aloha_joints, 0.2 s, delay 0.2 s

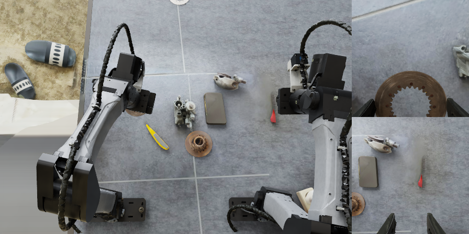R joints -11 70 73 -67 -5 -11, 275 -268 231, 45 0 -89, 1 -100 0, 39. L joints -13 87 64 -50 0 0, 320 156 122, 30 -6 -95, -22 -98 0, 85. Camera -34 29 926, 35 1 -94, 0 -100 -1
[-0.227, 1.513, 1.121, -0.869, -0.005, -0.008, 0.91, -0.198, 1.222, 1.269, -1.162, -0.096, -0.189, 0.42]

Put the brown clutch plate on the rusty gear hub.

[-0.660, 1.314, 1.022, -0.950, -0.041, -0.132, 0.48, -0.198, 1.222, 1.269, -1.162, -0.095, -0.189, 0.43]
